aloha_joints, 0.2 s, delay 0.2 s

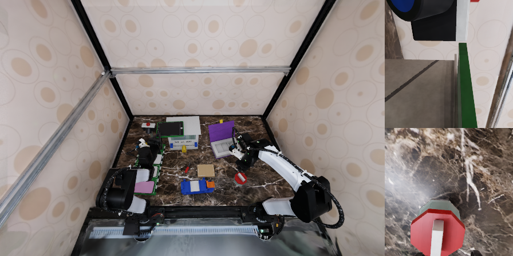R joints 20 78 61 -68 0 -16, 219 -225 123, 6 3 -100, 59 -81 1, 36. L joints -3 85 20 63 7 -90, 392 257 184, 98 -20 -3, 3 0 100, 46. Camera -130 60 887, 64 -1 -76, -1 -100 0
[-0.061, 1.485, 0.345, 1.100, 0.124, -1.573, 0.48, 0.351, 1.365, 1.056, -1.195, -0.003, -0.278, 0.38]

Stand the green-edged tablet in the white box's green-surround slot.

[-0.068, 1.495, 0.363, 1.116, 0.118, -1.572, 0.43, 0.317, 1.522, 1.229, -1.118, -0.011, -0.228, 0.39]
